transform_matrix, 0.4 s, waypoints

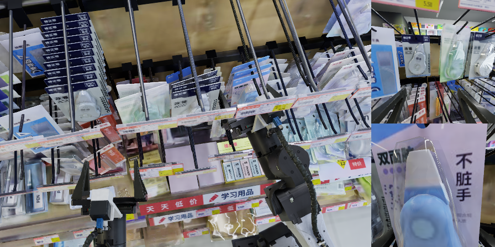R 312 -159 450, 95 21 22, 22 -98 -1, 85. L 206 126 436, 96 -17 24, -17 -98 -1, 92. Camera 1 21 1140, 35 -7 -93, -20 -98 0
right matrix: -0.216 0.218 0.952 0.312 -0.057 -0.976 0.210 -0.159 0.975 -0.009 0.224 0.450; gripper: 0.085
left matrix: -0.237 -0.174 0.956 0.206 0.032 -0.985 -0.171 0.126 0.971 -0.010 0.239 0.436; gripper: 0.092

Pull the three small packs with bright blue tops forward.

right matrix: -0.219 0.210 0.953 0.306 -0.045 -0.978 0.205 -0.160 0.975 0.002 0.224 0.445; gripper: 0.086
left matrix: -0.237 -0.174 0.956 0.206 0.032 -0.985 -0.172 0.126 0.971 -0.010 0.239 0.436; gripper: 0.093
